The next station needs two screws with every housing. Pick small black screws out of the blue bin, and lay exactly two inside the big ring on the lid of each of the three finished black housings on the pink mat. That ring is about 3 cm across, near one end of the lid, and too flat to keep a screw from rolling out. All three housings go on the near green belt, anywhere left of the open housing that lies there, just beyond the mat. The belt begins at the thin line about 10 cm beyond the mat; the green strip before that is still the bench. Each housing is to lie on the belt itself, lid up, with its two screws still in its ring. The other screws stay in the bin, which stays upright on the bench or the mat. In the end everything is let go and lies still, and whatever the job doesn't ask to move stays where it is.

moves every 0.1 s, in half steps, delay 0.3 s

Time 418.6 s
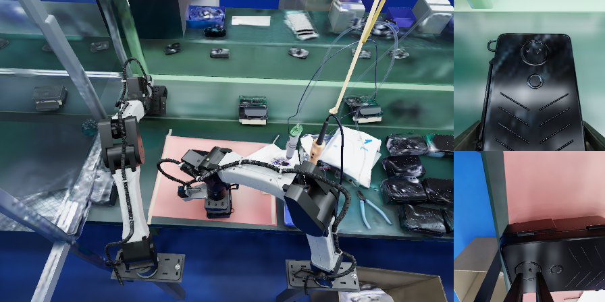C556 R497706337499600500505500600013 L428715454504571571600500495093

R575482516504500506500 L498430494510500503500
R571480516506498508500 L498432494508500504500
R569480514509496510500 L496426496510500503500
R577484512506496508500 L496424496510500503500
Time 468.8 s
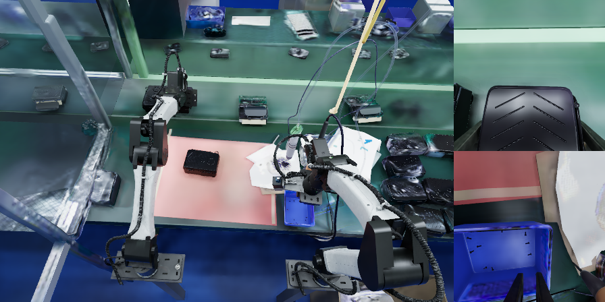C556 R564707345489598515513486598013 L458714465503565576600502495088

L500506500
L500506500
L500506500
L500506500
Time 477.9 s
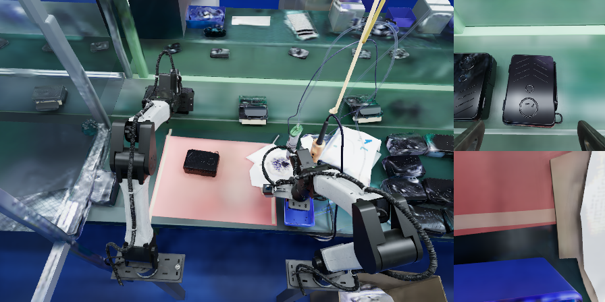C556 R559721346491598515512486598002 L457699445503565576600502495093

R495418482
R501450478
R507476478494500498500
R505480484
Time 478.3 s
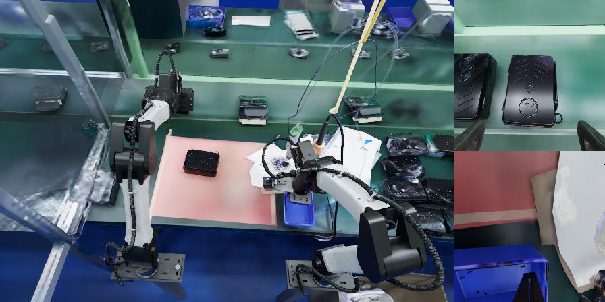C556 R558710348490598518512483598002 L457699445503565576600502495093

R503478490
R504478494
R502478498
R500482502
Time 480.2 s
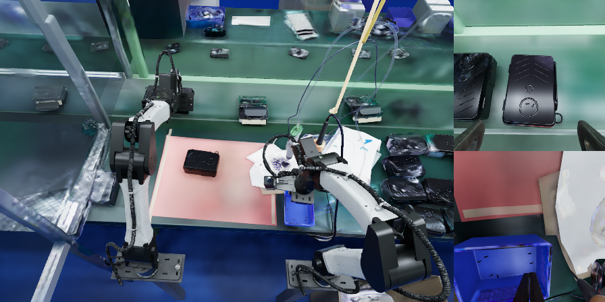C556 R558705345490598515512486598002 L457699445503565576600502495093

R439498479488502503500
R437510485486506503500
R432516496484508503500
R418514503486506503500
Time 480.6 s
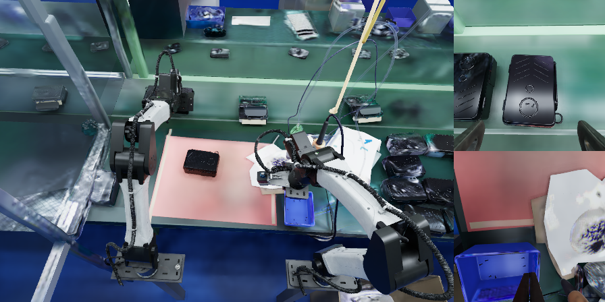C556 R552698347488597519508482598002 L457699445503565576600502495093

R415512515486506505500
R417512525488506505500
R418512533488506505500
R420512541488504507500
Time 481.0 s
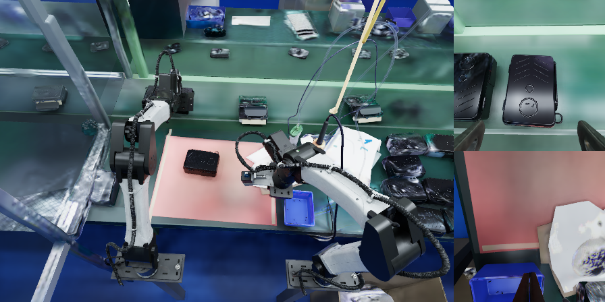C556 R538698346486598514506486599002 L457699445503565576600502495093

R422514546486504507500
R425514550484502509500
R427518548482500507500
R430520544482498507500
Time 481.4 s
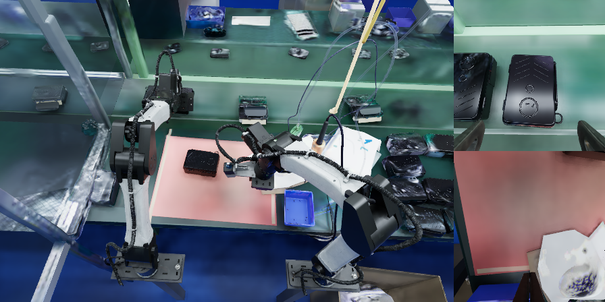C556 R526697354484598513507488599002 L457699445503565576600502495093

R432522540480498507500
R453524519482500505500
R451528517480498505500
R449530517480498503500
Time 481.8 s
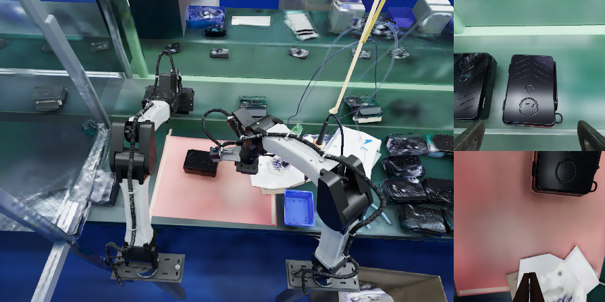C556 R515696366481597512507489599002 L457699445503565576600502495093

R440530529480498505500
R453534515480498503500
R462536502480498501500
R468534498480498501500
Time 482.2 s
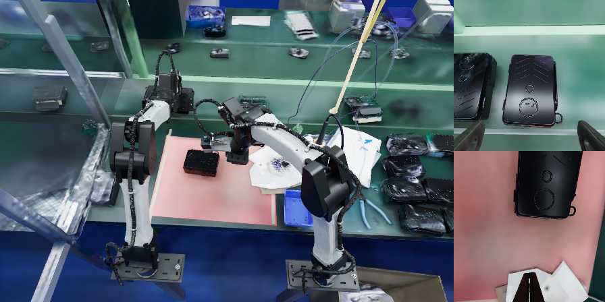C556 R507695373478597511507491599002 L457699445503565576600502495093

R464534500480498501500
R468536500480498501500
R474540493480500501500
R477540489482500501500
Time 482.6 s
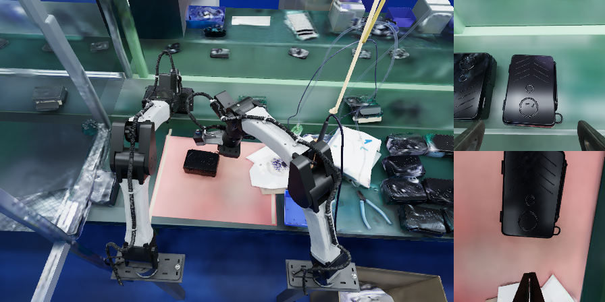C556 R501695379476597509506492599002 L457699445503565576600502495093

R479538489482500501500
R481536489484498501500
R479538489484498501500
R479540489482498499500
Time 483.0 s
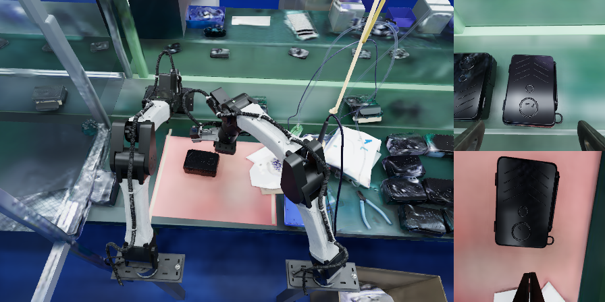C556 R498696381476597508506494600002 L457699445503565576600502495093

R479540489482498499500
R483540487484500499500
R491540480484500499500
R491538480484500499500
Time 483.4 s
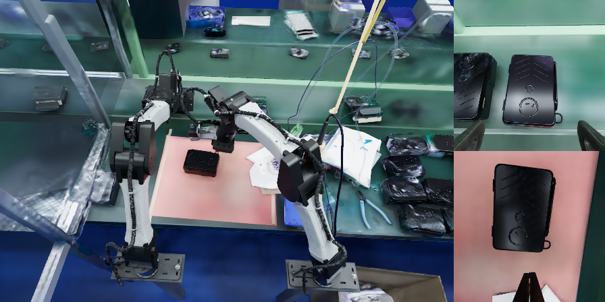C556 R496695383475597507505494600002 L457699445503565576600502495093

R491538482484500499500
R491538482484500499500
R493534484486500501500
R493522490492500500500
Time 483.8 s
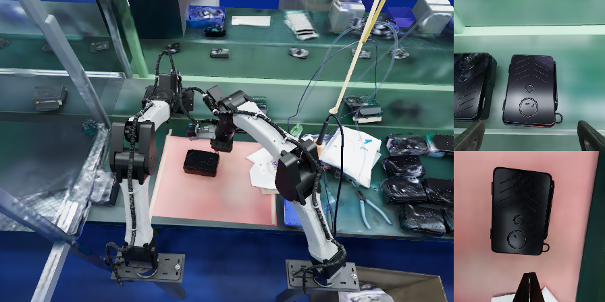C556 R496696383475597506505495600002 L457699445503565576600502495093

R498508494
R500506496
R502506498
R502506498
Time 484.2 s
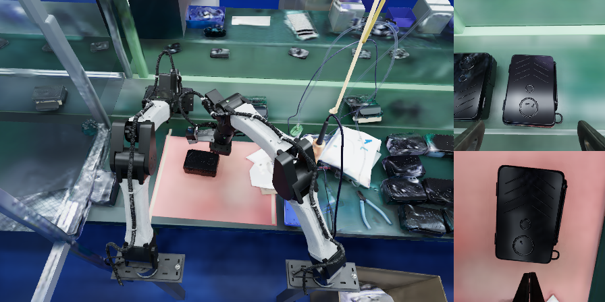C556 R495700381475597501505500600002 L457699445503565576600502495093

R502506500
R502504500
hold
hold
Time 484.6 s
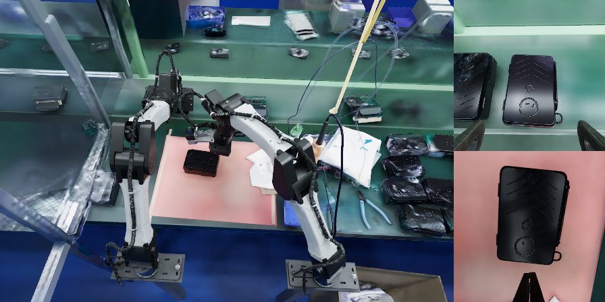C556 R495700380475597500505501600002 L457699445503565576600502495093

R498498504
R498496504
R500496502
R492506500
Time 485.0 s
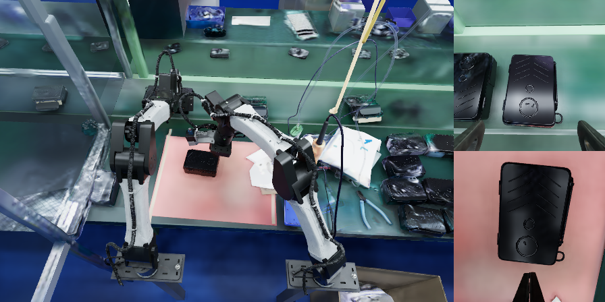C556 R495701380476597499505502600002 L457699445503565576600502495093

R488512501
R484516499
R484518503
R484522503
R490522507
R492524506
R496524506
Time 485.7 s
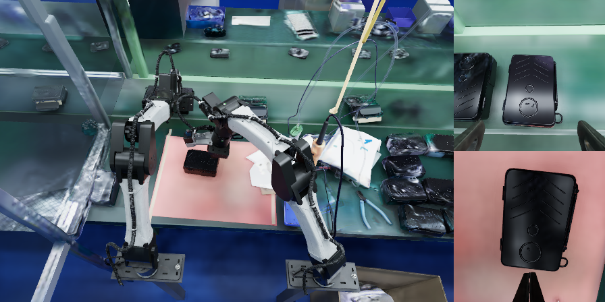C556 R493702379475597500505502600002 L457699445503565576600502495093

R496522506
R496518506
R494510508
R496508506
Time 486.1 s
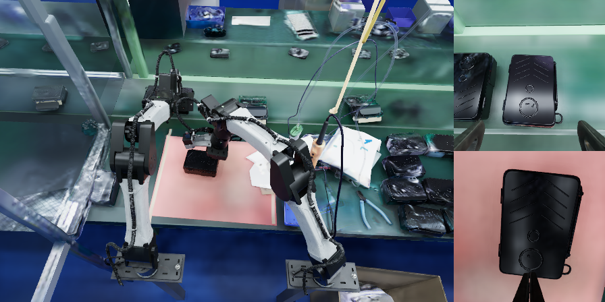C556 R492704379476597499505502600002 L457699445503565576600502495093

R496508506
R498508506
R498508506
R498506504
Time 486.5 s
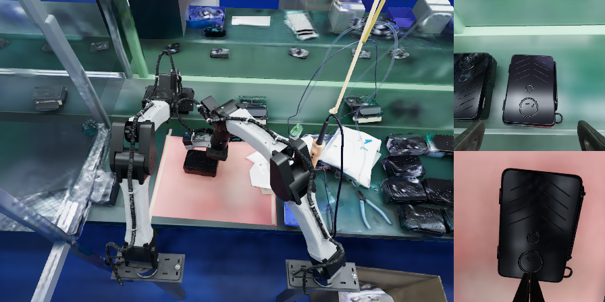C556 R492705379475597499505502600002 L457699445503565576600502495093

R500506504
hold
hold
hold
hold
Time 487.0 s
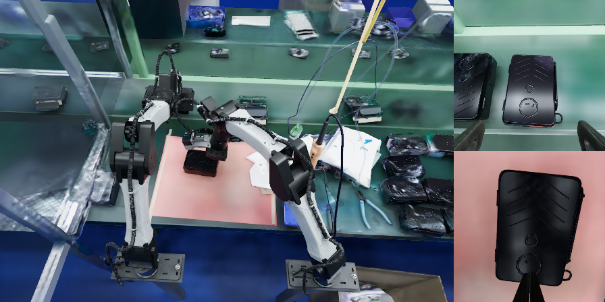C556 R491706379475597500505502600002 L457699445503565576600502495093

R502500500500500500514 L507494484500516500500
R502496502500500500511 L512490467500532500500
R500474502504500504506 L517486449498546500500
R500450504508500506500 L520478435500556498500
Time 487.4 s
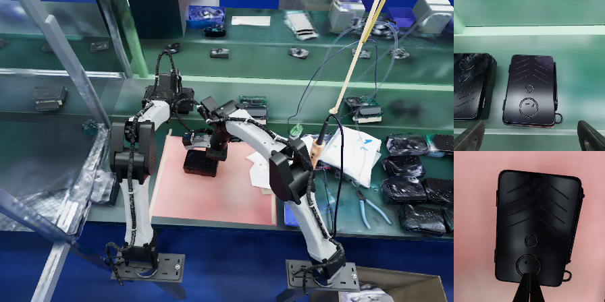C556 R491706379475597500505502600004 L457699445503565576600502495093

R500430504513500509500 L516460433504558498500
R498410504517500513500 L520454431504560498500
R513412489515500509500 L526462426502562498500
R529418476514502505500 L532476420498564496500
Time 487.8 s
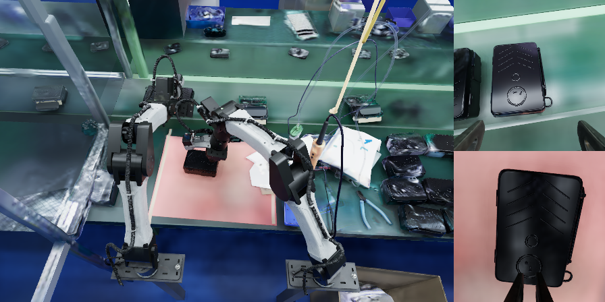C556 R491706379475597500505502600012 L460701440516567572597502476093

R548434457510502499500 L529488414496564496500
R557448449510502495500 L527492412494562496500
R544454461510502497500 L524492423494550496500
R544456461510502497500 L524490425496546496500
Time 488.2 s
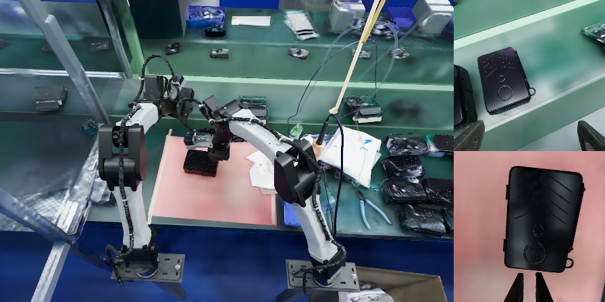C556 R494702376476597501505501600012 L462695434534565567588503452093

R548456461510502495500 L524486427496546494500
R553460453508502494500 L522482427498544494500
R548458459510502495500 L522478423498548492500
R542458464510500497500 L523474419498554492500
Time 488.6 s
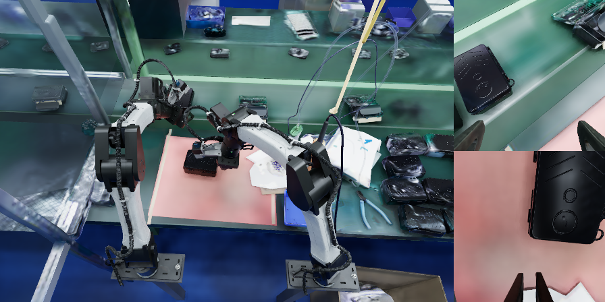C556 R503702368481598499506502600012 L465697427548567557575503434093

R540462466508500498500 L527470414498560492500
R538464468508500498500 L527470416500562492500
R538466468508502496500 L529480412495562490500
R538466468508502496500 L529498406491562490500
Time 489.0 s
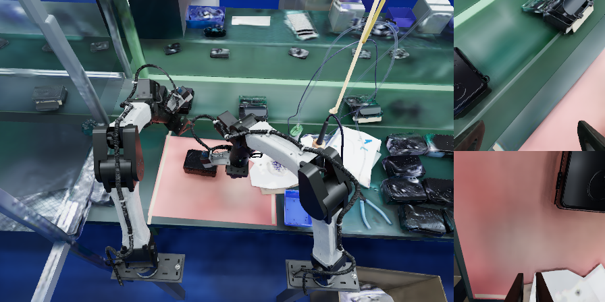C556 R511702360487599498507503600012 L467698420558569544559502419093

R540466466508502496500 L529512402485562489500
R542468464508502496500 L528520400481562489500
R544470461506502496500 L526520398479560489500
R544470461506500496500 L528516396481560489500
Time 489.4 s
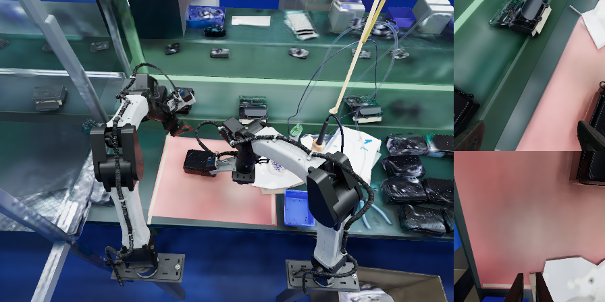C556 R516702355491600498507503600012 L470693413567568530534508406093

R544472461506500494500 L528512394481560487500
R546474461504500494500 L526512394479560487500
R540474466504502494500 L526516396479544485500
R534474470504502496500 L522516401477528485500
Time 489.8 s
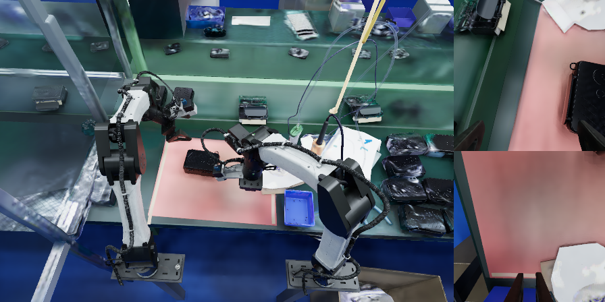C556 R522702349495600498508502600012 L472696405570571510506507400093

R529474474 L519514407477514487500
R527474476502500496500 L515506415479508487500
R523474481 L514490429485504489500
R521474481 L515478443491502488500
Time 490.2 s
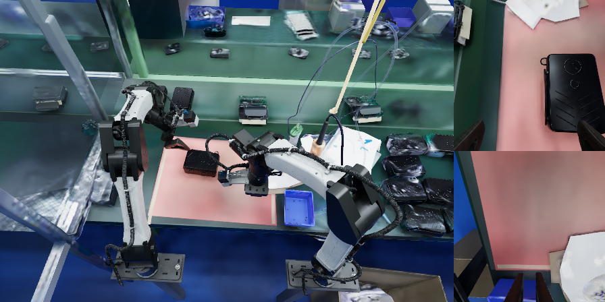C556 R526702345498600498508502600012 L474701396571570494486505401093

R523474479 L513474449493502488500
R523474481 L513476453493500488500
R525474479502500496500 L513480453491500488500
R527474476 L511482453491500488500
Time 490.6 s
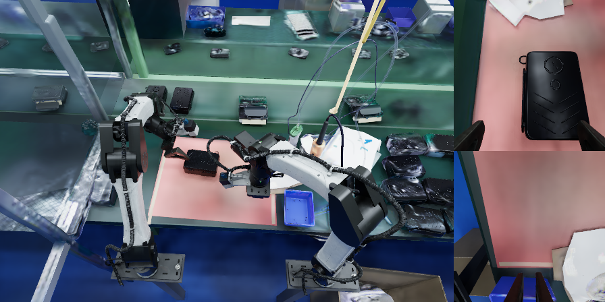C556 R527702344499600498508502600012 L474704390571570488484500401093

R527474476 L512480455491500488500
R523474479 L512478459491500488500
R519474483 L512474463491500490500
R517476483 L512472465491500490500
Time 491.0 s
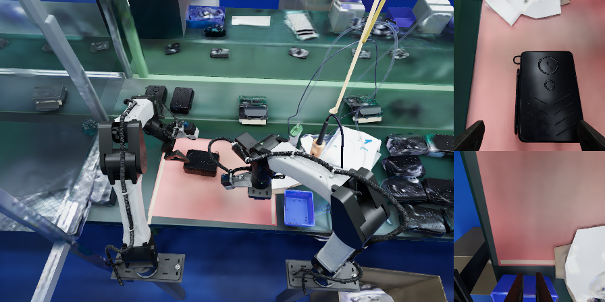C556 R529702343499600498508502600012 L474705388571570488483501401093

R517476483 L512472463491500488500
R517474485 L512472463491500488500
R513478487 L512474469491498490500
R510486491 L509482475491498490500
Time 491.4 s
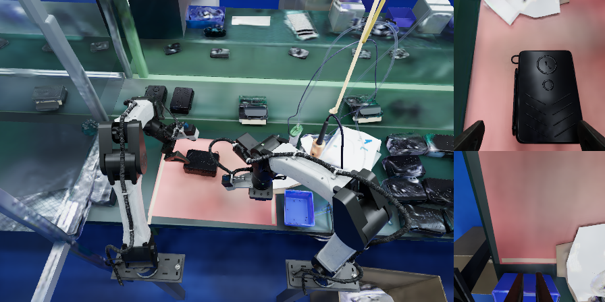C556 R530702342500600499508501600012 L474706387571570488483501401093

R506496496 L507490482490498495500
L503498486490500497500
L502500492494500498500
L500502496
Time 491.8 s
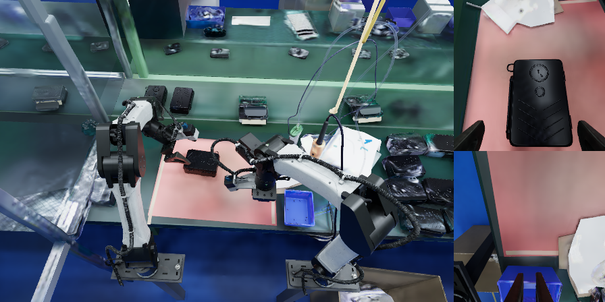C556 R531699340500600499508501600012 L475702384573567488483501401093

L498504500
L498504502
L498504502
L498504502
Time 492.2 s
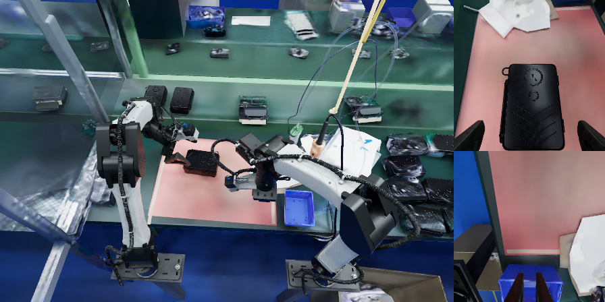C556 R532699340501600499508501600012 L476702383574566486483498401093

L498504502
L498504502
L498504502
L498504502
L498504502
L498512500
L498520500
L500526498
L500530498
L498528500
L498530504
L498532504
L498532504
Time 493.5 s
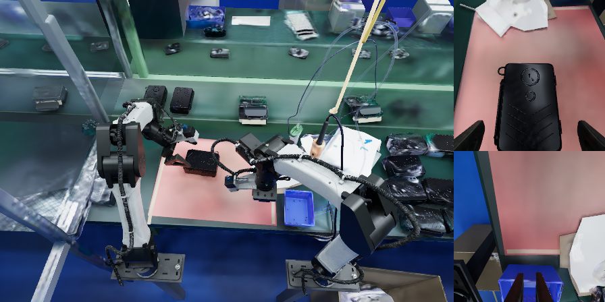C556 R532699340501600499508501600012 L476703382574565485483497401093

L498526506
L498522508
L498520506
L498520506
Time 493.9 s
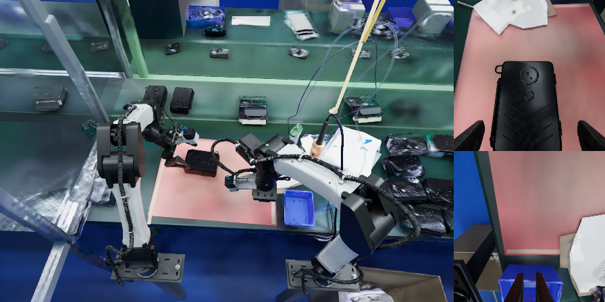C556 R532699340501600499508501600012 L476704381574565485483497402093

L498520506
L498518504
L498514502
L500508502
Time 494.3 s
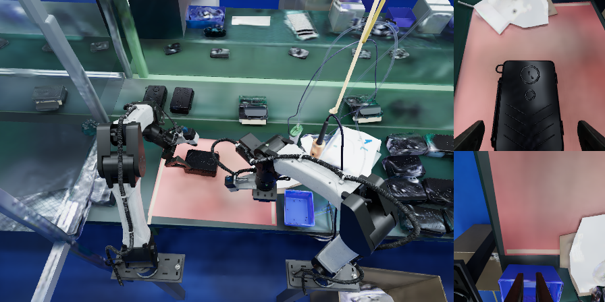C556 R532699340501600499508501600012 L476705381574565486483498401093

hold
hold
hold
hold
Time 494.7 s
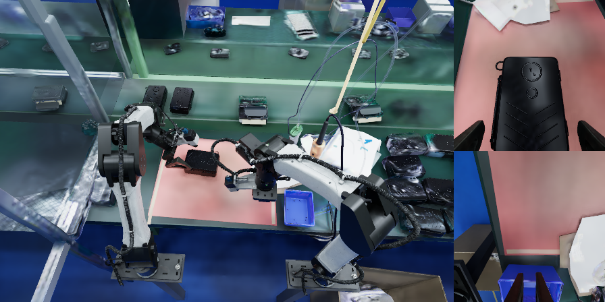C556 R532699340501600499508501600012 L476707382574566486483499401093

L498510498
L498518496
L500526496
L500526500
L498522504
L498520504
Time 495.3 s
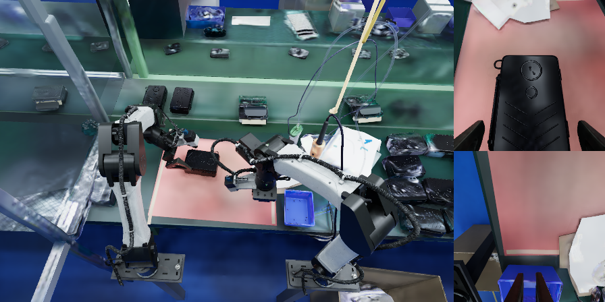C556 R532699340501600499508501600012 L476709381574565486483498402093

L498516502
L498516502
L498516502
L498514502
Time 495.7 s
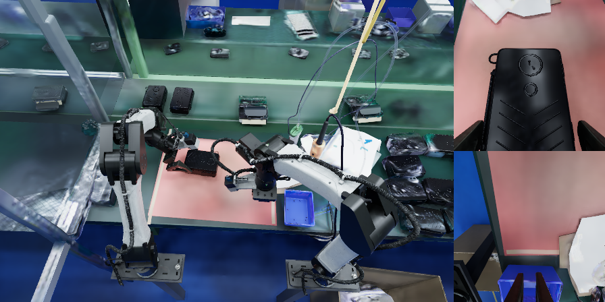C556 R532699340501600499508501600012 L476712381574565485483498402093

L498510502
L498504502
hold
hold
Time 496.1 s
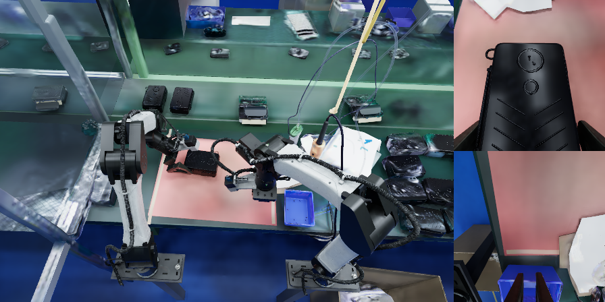C556 R532699340501600499508501600012 L476715381574565486483498402093

hold
L498500500500498502494
L500500500500498502494
L500500500500498502488
L500498498498498502488
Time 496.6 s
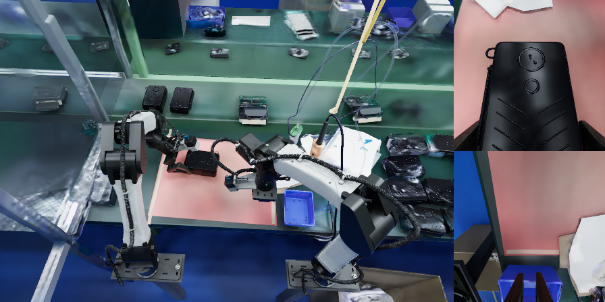C556 R532699340501600499508501600012 L476715382574565486483498402092

L500496498498498500488
L500496498498498500494
L500496498498498502494
L500482498498498502494
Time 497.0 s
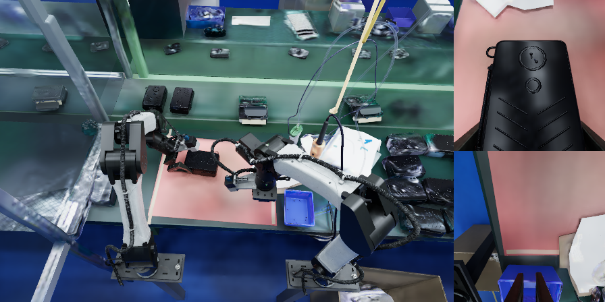C556 R532699340501600499508501600012 L476715382574566486483499401087

L500466498498498500504
L500446506
L503428516500496500500
L506422534502484500500
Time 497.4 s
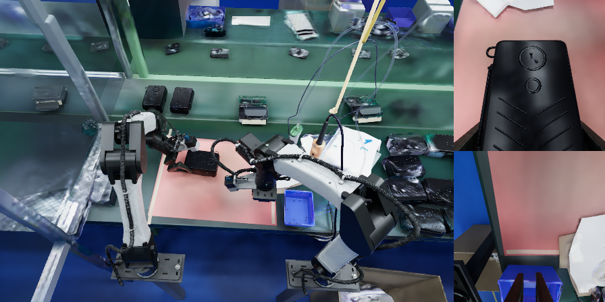C556 R532699340501600499508501600012 L476715382574566487483499401087

L511424551506472498500
L515434561506462496500
L518444575512460495500
L522452577514458493500
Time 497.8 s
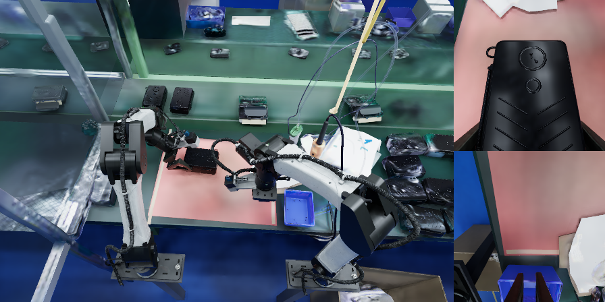C556 R532699340501600499508501600012 L475712383573567487488494401087

L524458577514458493500
L524456579516458493500
L523450587520458493500
L521448593522458495500
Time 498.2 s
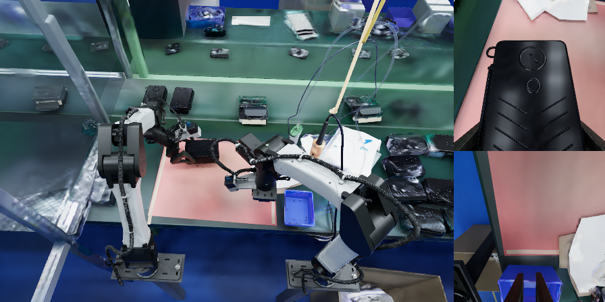C556 R532699340501600499508501600012 L476710390573569500509491401087

L519444595522458495500
L520442599524456495500
L520440603524454495500
L520436607526450497500
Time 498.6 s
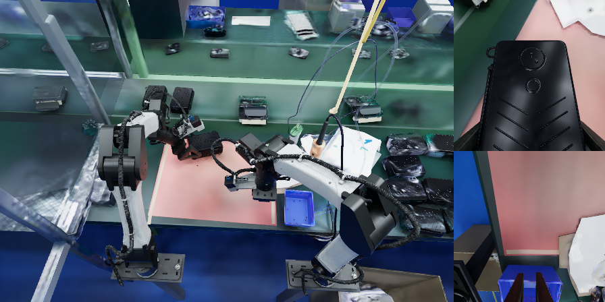C556 R532699340501600499508501600012 L478711398570570514530489405087

L520432613528448496500
L518432613530448496500
L516430615530446496500
L515432617530446498500
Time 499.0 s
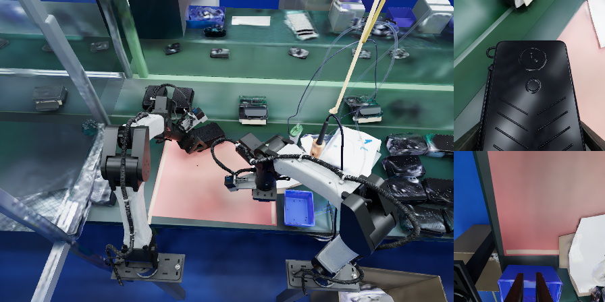C556 R532699340501600499508501600012 L480712407564572529551488415087

L515434621530444498500
L515434627530444498500
L516432635532444498500
L514434635532444498500
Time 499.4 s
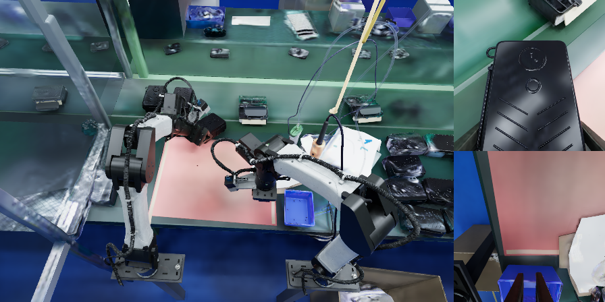C556 R532699340501600499508501600012 L483712416552573544572490431087

L511432634532442498500
L511436630532444498500
L511438622532446498500
L506440602530456498500
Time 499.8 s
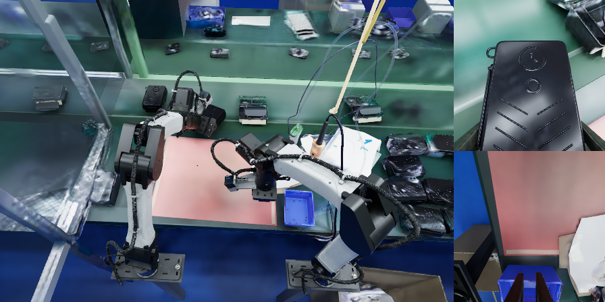C556 R532699340501600499508501600012 L485712427536575555587493451087

L503444588526462499500
L502448578524468499500
L504450576524472499500
L506452568524476501500
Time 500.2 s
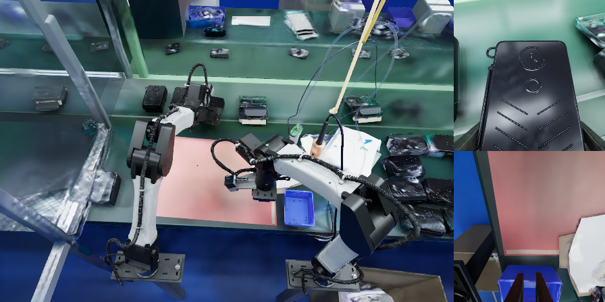C556 R532699340501600499508501600012 L487712438522574564596496472087

L507452562524478501500
L507450558524482501500
L509448560524484499500
L509446560526484499500
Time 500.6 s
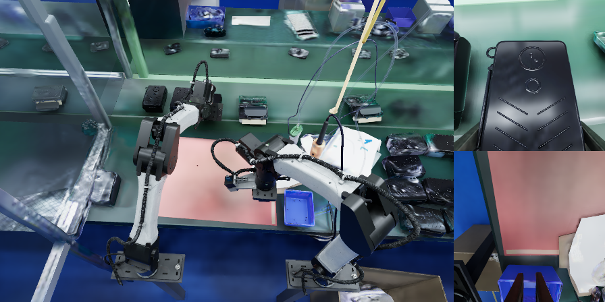C556 R532699340501600499508501600012 L486713443513574567599497484087

L507448558524486499500
L509448550524488501500
L509448546524492501500
L508448542524494501500
